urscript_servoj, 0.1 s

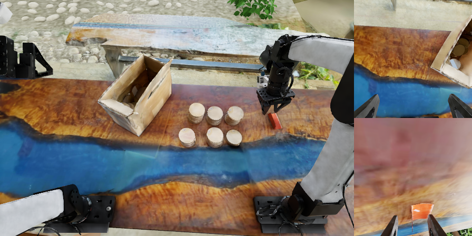R joints 3 122 90 -75 10 -1, 328 -325 29, -29 -19 -94, 11 -98 16, 40. L joints 13 76 97 -85 7 11, 267 352 300, 45 -2 -89, 1 -100 3, 95. Camera 12 27 580, 46 0 -89, 0 -100 1
servoj([0.0448, 2.1332, 1.5658, -1.3115, 0.1803, -0.0161]) # right
rq_move(146) # right
servoj([0.2269, 1.3297, 1.6940, -1.4839, 0.1255, 0.1857]) # left
rq_move(0) # left

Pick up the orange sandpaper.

servoj([0.0448, 2.1611, 1.5604, -1.3440, 0.1831, -0.0056]) # right
rq_move(148) # right
